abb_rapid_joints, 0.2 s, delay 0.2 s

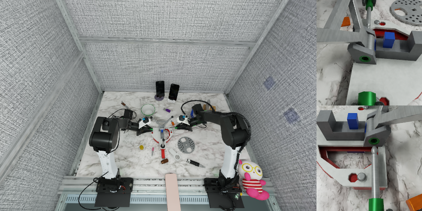R joints 13 119 71 -29 -55 -74, 355 -82 48, -6 82 -57, 100 7 -1, 13. L joints -6 112 54 -12 61 66, 337 122 48, 7 -88 -46, -99 -10 3, 16. Camera -100 82 882, 62 -2 -79, 0 -100 2
T_ROB_R: MoveAbsJ [13.2,119.2,71.4,-29.3,-55.0,-74.0], vmax, fine, tool0;
T_ROB_R: g_MoveTo 13.4;
T_ROB_L: MoveAbsJ [-5.7,112.4,54.4,-12.5,61.0,65.6], vmax, fine, tool0;
T_ROB_L: g_MoveTo 16.5;

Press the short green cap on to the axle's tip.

T_ROB_R: g_MoveTo 0.0;
T_ROB_L: MoveAbsJ [-6.7,113.4,55.0,-7.8,64.8,63.5], vmax, fine, tool0;
T_ROB_L: g_MoveTo 0.0;
